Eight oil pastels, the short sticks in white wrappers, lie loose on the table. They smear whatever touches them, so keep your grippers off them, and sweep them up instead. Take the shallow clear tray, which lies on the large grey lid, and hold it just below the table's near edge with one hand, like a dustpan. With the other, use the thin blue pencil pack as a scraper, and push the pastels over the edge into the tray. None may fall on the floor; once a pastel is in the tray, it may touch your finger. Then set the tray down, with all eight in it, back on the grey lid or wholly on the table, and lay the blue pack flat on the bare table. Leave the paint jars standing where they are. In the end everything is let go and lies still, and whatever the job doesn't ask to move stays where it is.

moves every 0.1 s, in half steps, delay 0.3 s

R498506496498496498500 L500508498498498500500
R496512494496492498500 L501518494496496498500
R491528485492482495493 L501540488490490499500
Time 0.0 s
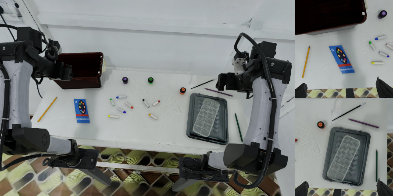C557 R581639356501589546600502494092 L406638367503589545600501491092

R486542475487472493493 L503552484488486499500
R481552467485462491490 L504564480486480497500
R477552464485456489493 L504568478484478497500
R480536474491464491500 L503546484490482499500
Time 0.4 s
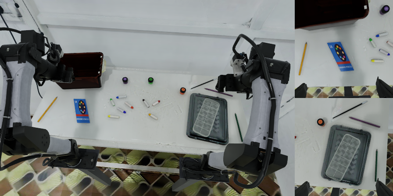C557 R581642355500590543600501499087 L406644366503592540600499494092

R478536474491462491493 L503546484490482499500
R477542470489460491493 L502554482490480499500
R482534477491468493500 L503544484492484501500
R482538477489466491493 L503548484490482499495
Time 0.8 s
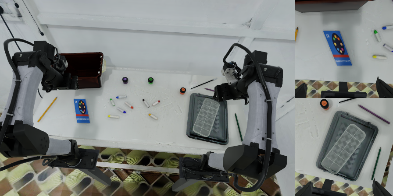C557 R579650350497594535599497517078 L407655362502596529600497503092

R480544472489462489493 L503554484488480499495
R484536477491468491500 L503544486490484499500
R486538475491466489493 L503550486488482499500
R484544473489462489493 L503562486486480499500
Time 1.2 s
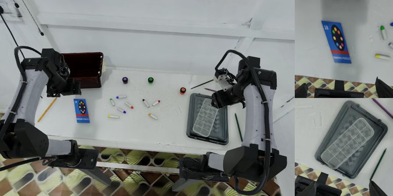C557 R576656346495596528594496533068 L408665359500598522599497512089

R486538475489468491500 L503552486488484499500
R488538475489466491493 L503556486486482499500
R486544473489462489493 L505562486486482499500
R488538477491470491500 L505552486486486499500
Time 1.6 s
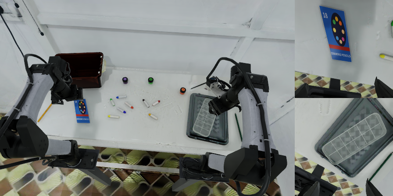C557 R573663342494598520587495550061 L408675356500599513598497521088

R488540475489466489493 L503558486488486501500
R486546471489462489493 L503564492490486501500
R481556463485456487491 L501574490490490501500
R483558461483454485493 L501572492492494501500
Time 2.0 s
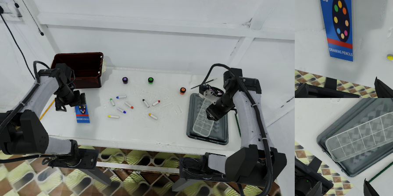C557 R571669338496599513577495564053 L409684353501600505596498529088

R487558467485458487492 L500550496
R492554475489466489495 L500530498
R494544480493476493500 L500518500
R497538484496484494500 L500510502
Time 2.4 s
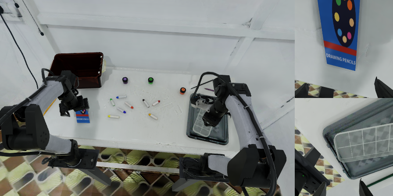C557 R568678333499600503561498580041 L409696352501600501594499534088

R499532488498490496500 L500506500
R499528490498492496500
R499524492498494498500
R499522492
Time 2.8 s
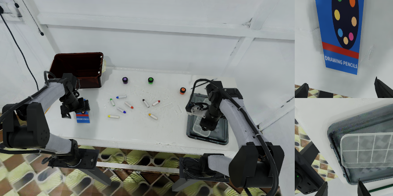C557 R567685331502600500551500586038 L409699352501600501594499534088

R499518492
R499518494
R498520494
R498520494
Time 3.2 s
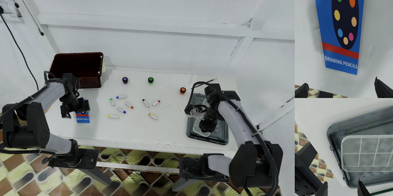C557 R567688331502600499549500587038 L409699352501600501594499534088

R499516492
R499512494
R499510494
R499508494
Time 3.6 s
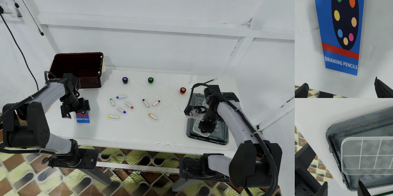C557 R567690331502600500549499587038 L409699352500600501594500534088

R499508494
R499508494
R499506494
R498504496
